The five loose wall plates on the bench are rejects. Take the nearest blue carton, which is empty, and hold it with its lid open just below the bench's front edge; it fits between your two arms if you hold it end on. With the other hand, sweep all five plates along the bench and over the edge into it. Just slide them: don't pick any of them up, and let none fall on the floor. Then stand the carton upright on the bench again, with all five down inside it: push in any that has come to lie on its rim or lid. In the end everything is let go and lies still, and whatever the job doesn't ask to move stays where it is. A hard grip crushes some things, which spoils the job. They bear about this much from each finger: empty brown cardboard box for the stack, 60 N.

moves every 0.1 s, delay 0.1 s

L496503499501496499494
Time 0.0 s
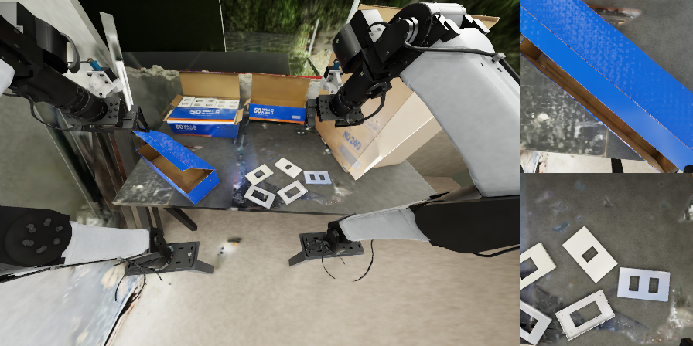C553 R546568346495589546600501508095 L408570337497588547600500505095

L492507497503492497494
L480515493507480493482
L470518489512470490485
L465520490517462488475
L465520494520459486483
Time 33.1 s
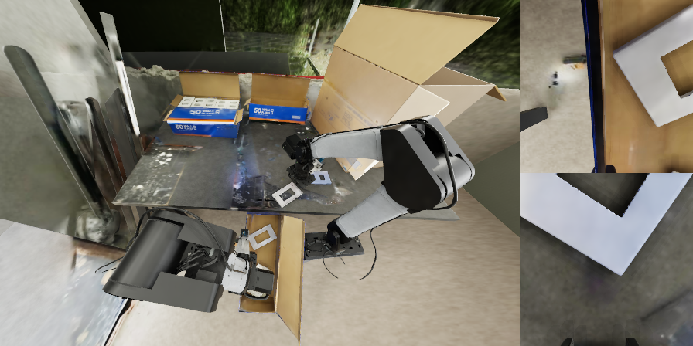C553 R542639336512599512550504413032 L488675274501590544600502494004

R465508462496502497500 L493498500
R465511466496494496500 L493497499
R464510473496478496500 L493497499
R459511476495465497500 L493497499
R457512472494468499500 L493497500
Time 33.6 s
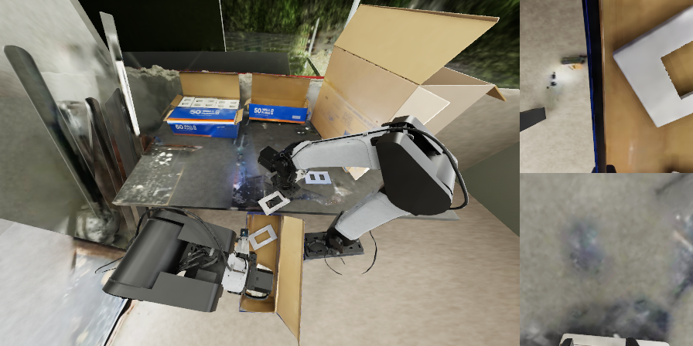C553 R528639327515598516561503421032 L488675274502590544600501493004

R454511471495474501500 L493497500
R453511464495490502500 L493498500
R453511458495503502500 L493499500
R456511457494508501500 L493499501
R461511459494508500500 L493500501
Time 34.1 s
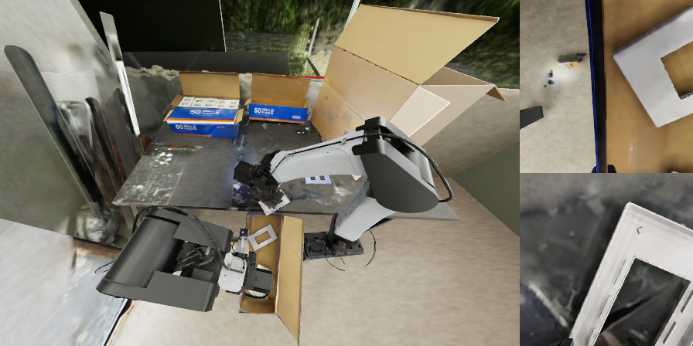C553 R507639316510597520579505439031 L488675274504590543600499493004

R480502473493506499500 L493500501
R495492486494506498500 L493500501
R517490504495502498510 L494500501
R535489518497497496510 L494500501
R554489531498491496516 L495500501
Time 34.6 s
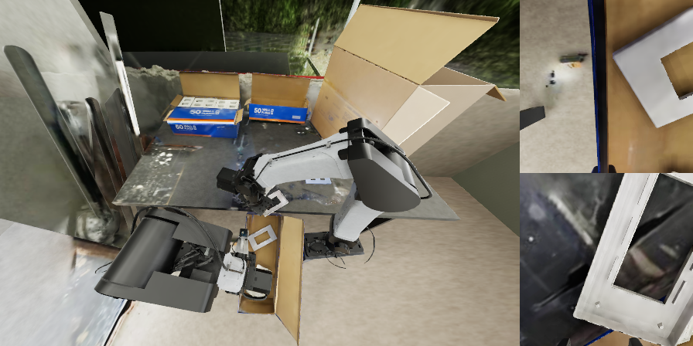C553 R502636314508599515576504435041 L488674274503590543600500493004

R565489536498485496511 L496501501
R571491542498479496516 L496501501
R573493546498475496510 L497501501
R573497549498472496516 L497501501
R572499550498469497511 L497501501
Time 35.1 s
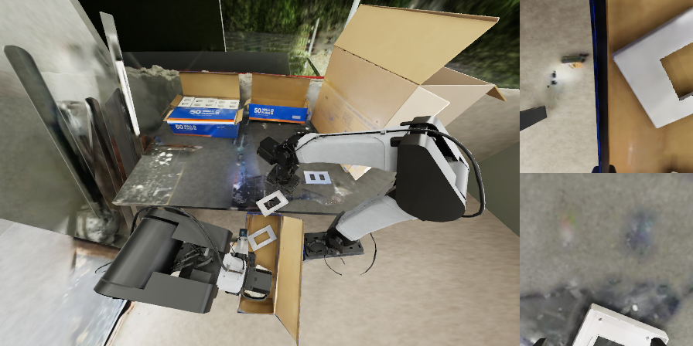C553 R532631334508598516583503444065 L487674273502590543600501493004

R569503550498467497510 L497501501
R565505551498466498500 L497501501
R557507550499467499500 L497501501
R552508552500468500500 L497501501
R543509547500471501500 L498501501
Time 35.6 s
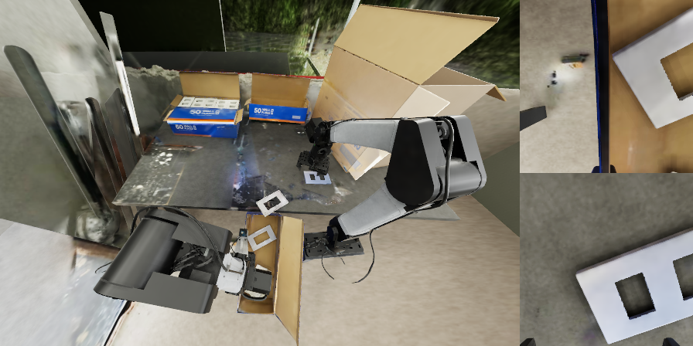C553 R562631354506599515594499466075 L487674273502590544600501493004

R537508542501474501500 L498501501
R519515528501480502500 L498501501
R505522514500486502500
R495524506500491502500
R493524502500494502500
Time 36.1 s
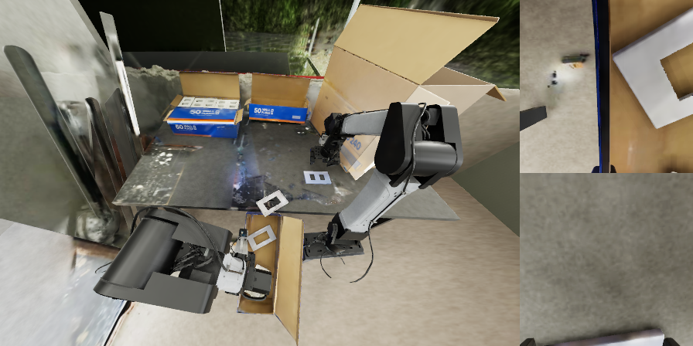C553 R573635364504599517599499484075 L487674274502590544600501493004

R494522500499496502500
R494519500499497502500
R495515500
R495513498
R495512497
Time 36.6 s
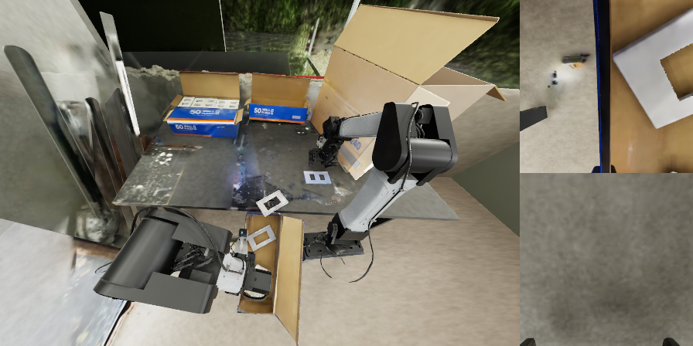C553 R573638365504598518599499487075 L487674274502590544600501493004

R495512497
R495512497498499502500
R495512496498499502500
R495510496
R496505498
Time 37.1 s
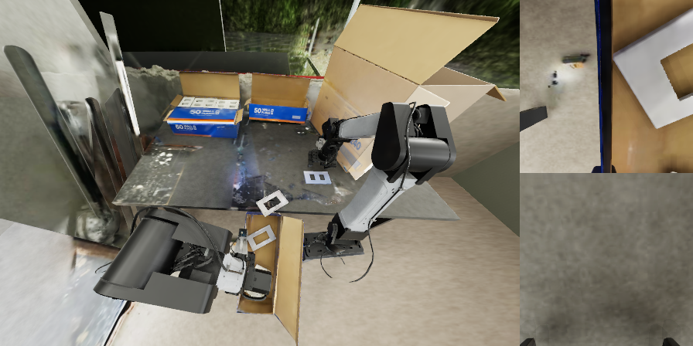C553 R573641364503599516599500487075 L487674274502590544600501493004

R497501501
hold
hold
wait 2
R510501498499508500505
R520502496499516500505
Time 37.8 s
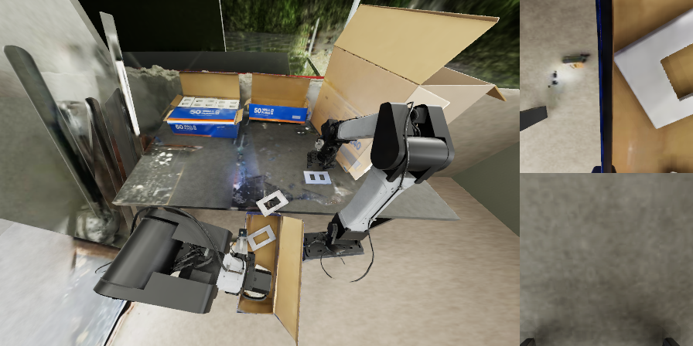C553 R572641364502599516599500488077 L487674274502590544600501493004

R521502495500518500500
R519501495500517500500
R508499491500516500500
R503498486499518500500
R499498476499524500500
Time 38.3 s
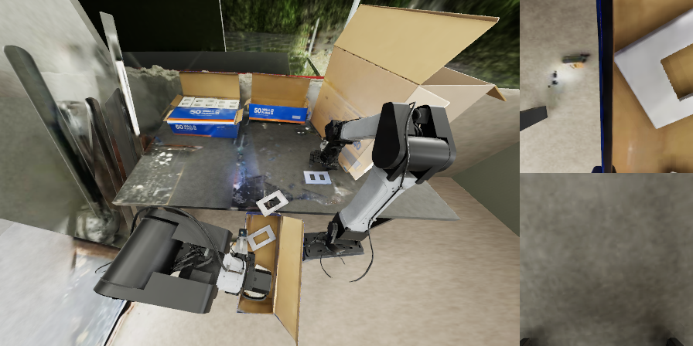C553 R576641364503598518596503471079 L487674274502590544600501493004

R495498468498528500500
R481499462498532500500
R471499461498535500500
R465500462498536500500
R466501462498537500500
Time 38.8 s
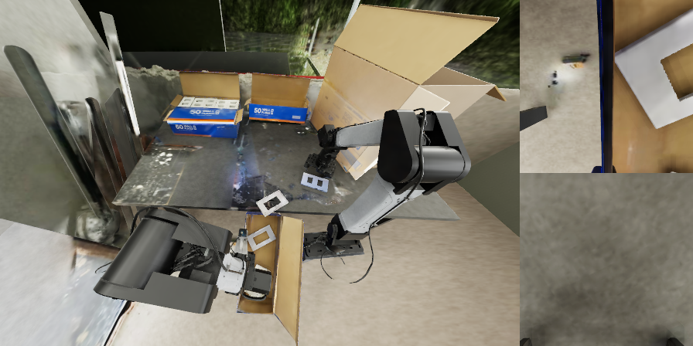C553 R566641354508598517582503444079 L487674274502590544600501493004

R467503464498537500500
R466505463498536500500
R464505463497531501500
R462506462496528501500
R500500500500500500500
